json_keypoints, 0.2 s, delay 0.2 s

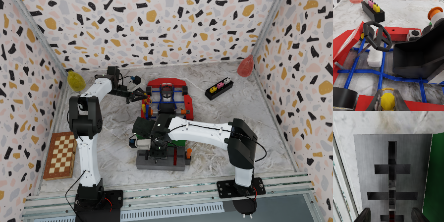R 153 47 102, 1 15 -99, 99 -12 -1, 50. L 458 87 105, -2 -90 -43, -100 1 2, 14. Camera -157 17 910, 54 -3 -84, -8 -100 -2
{"right": {"points": [151.9, 29.0, 220.3, 118.3, 51.5, 102.0, 187.9, 42.8, 101.4]}, "left": {"points": [460.3, 195.7, 155.9, 440.9, 87.3, 105.2, 474.6, 86.9, 104.4]}}

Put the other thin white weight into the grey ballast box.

{"right": {"points": [151.8, 28.8, 220.3, 118.2, 51.5, 102.0, 187.9, 42.8, 101.4]}, "left": {"points": [458.0, 195.8, 147.3, 445.7, 87.4, 96.4, 465.7, 87.1, 96.0]}}
